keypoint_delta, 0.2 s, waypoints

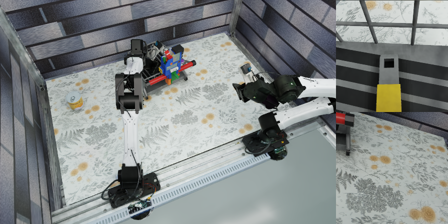R 300 738 693, -33 39 86, 86 -26 44, 59. L -51 868 940, 53 61 58, 71 6 -70, 47. Camera 955, 0 81 59, 100 0 0

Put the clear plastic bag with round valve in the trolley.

R500500500496501498504499502 L495465495502500496496499502
